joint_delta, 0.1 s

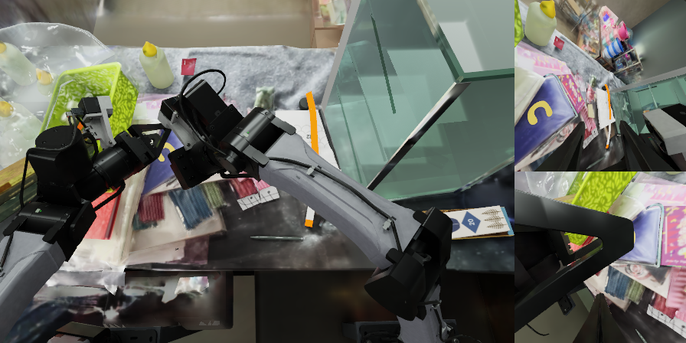R joints 49 123 120 -53 -19 18, 314 139 193, 10 63 -77, 62 -65 -45, 0. L joints -10 72 46 2 25 -48, 377 178 219, 75 -55 -37, -6 -62 78, 49. Camera 69 -2 762, 39 0 -92, -2 -100 -1

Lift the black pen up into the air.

R500500501497504500500 L499500499495500503499
